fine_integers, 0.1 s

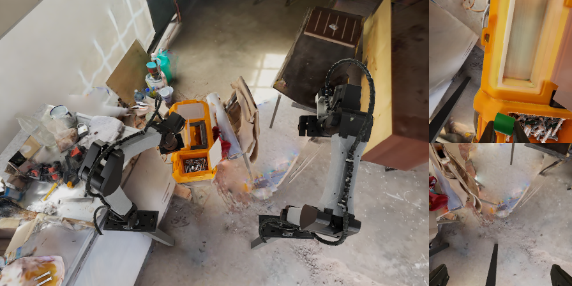R 272 -353 324, 49 -1 -87, 0 -100 1, 93. L 310 162 58, 24 -2 -97, 32 -94 10, 18. Camera -157 -46 1000, 47 3 -88, 4 -100 -1
27239,-35345,32373,30299,52,7919,9303,30980,16223,5843,30145,5136,3643,1830

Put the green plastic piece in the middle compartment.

27235,-35336,32377,30300,57,7920,9320,34369,15553,5593,28649,2473,1515,1412
